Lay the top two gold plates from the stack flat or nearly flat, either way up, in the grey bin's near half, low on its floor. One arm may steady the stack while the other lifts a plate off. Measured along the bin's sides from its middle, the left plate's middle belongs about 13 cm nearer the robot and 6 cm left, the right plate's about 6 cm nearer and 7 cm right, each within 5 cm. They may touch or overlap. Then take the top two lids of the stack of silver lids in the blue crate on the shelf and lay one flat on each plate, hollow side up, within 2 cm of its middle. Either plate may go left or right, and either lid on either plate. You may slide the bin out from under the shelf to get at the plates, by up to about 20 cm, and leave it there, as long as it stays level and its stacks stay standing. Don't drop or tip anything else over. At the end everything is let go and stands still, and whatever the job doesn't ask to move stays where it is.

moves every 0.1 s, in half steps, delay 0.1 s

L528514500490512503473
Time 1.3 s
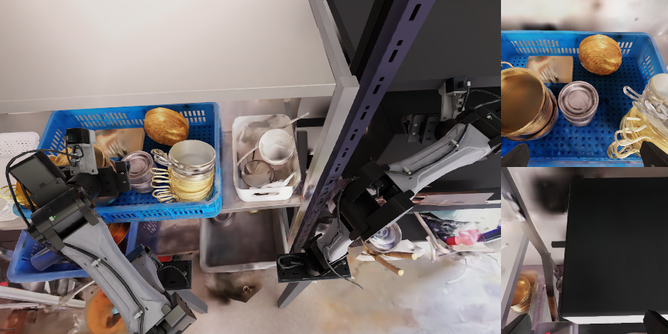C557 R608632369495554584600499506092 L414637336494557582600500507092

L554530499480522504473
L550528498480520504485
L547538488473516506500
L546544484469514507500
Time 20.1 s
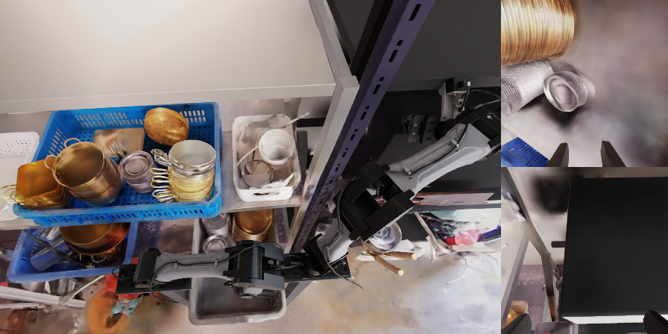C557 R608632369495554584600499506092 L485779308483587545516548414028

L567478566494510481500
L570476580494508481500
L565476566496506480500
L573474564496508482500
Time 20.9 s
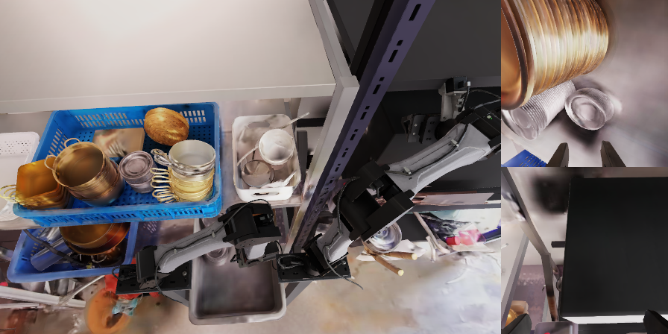C557 R608632369495554584600499506092 L490779329484590541517543412028

L573466542497510486500
L571466536497510486500
L569464534497508486500
L561464535497506486500
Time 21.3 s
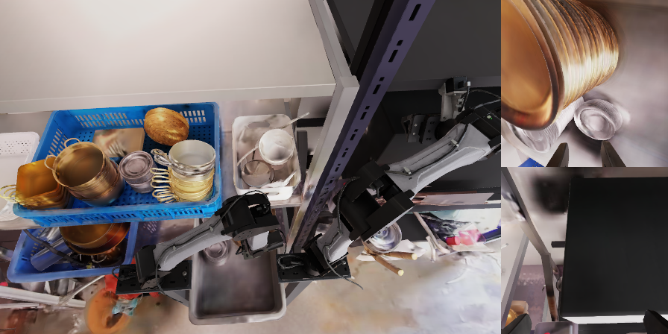C557 R608632369495554584600499506092 L495778334486590540515542411028

L559464533497504486500
L558464529499504486500
L558464529499504484500
L558464529499504484500
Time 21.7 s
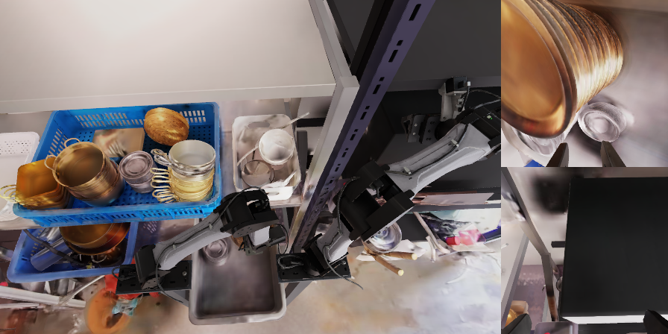C557 R608632369495554584600499506092 L496777337485591539514541410028

L560462531499504484500
L558464527499504484500
L554464523499504484500
L551466518501504484500
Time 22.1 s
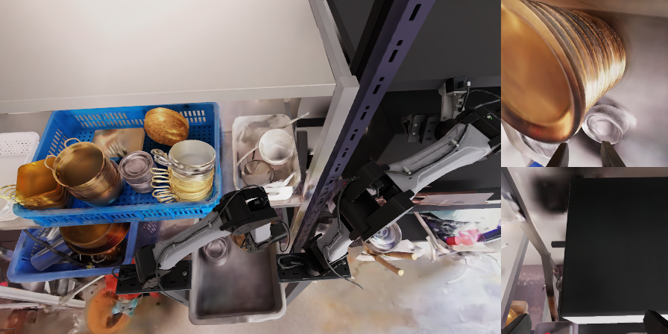C557 R608632369495554584600499506092 L498777339485591539513541410028

L549466516501502484500
L551466518502502482500
L551466518502502482500
L547468518501502484500
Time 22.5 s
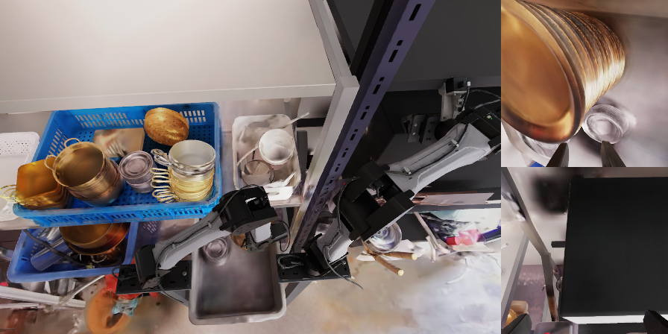C557 R608632369495554584600499506092 L499776339486591538513540409028

L535478513501502488500
L520492506501500492500
L506502501
L502504500
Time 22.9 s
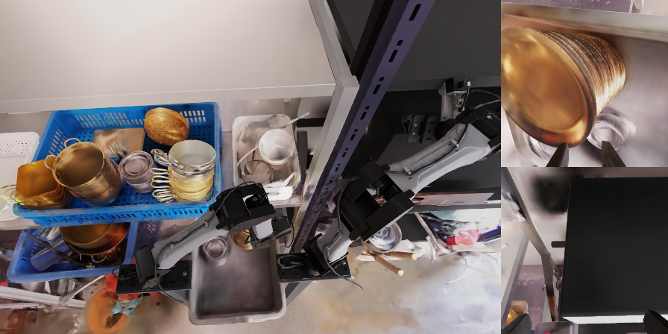C557 R608632369495554584600499506092 L504772341491592539514539409028

hold
hold
hold
L498504500
